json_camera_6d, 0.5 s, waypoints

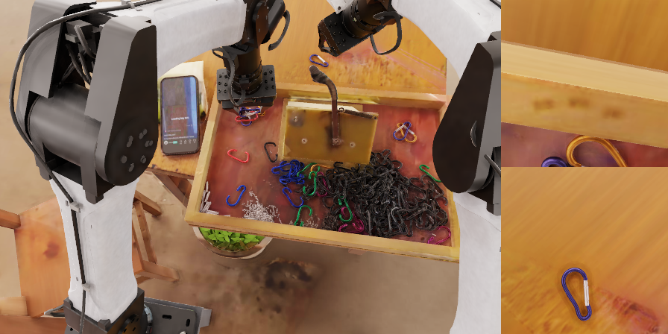R 162 -249 632, -19 -3 98, 83 -53 14, 46. L -2 -117 642, 7 35 93, 100 -6 -5, 45. Camera 558, -8 -40 -91
{"right": {"position": [0.162, -0.249, 0.632], "rotation": [-0.521, -0.844, -0.127, 0.833, -0.535, 0.141], "gripper": 0.046}, "left": {"position": [-0.002, -0.117, 0.642], "rotation": [-0.039, -0.935, 0.352, 0.997, -0.060, -0.050], "gripper": 0.045}}

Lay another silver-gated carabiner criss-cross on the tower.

{"right": {"position": [0.160, -0.243, 0.641], "rotation": [-0.513, -0.850, -0.123, 0.834, -0.527, 0.163], "gripper": 0.045}, "left": {"position": [-0.002, -0.117, 0.642], "rotation": [-0.039, -0.935, 0.353, 0.997, -0.060, -0.049], "gripper": 0.042}}
